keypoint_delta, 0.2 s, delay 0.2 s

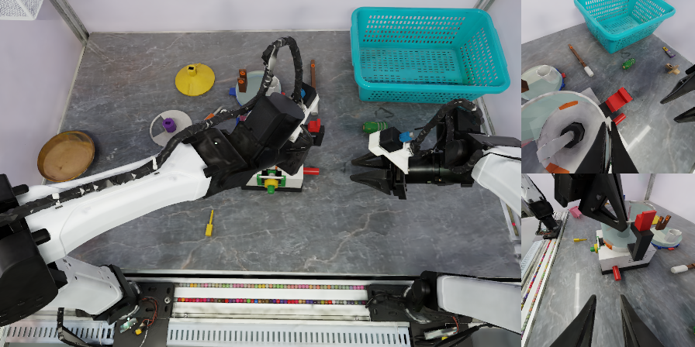R 178 570 240, -88 44 17, 22 7 97, 30. L 58 536 294, 51 68 53, 77 -8 -63, 7. Camera 693, -3 92 38, 100 3 0

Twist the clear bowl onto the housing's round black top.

R500500500499500496501501505 L499499498510499491491501508
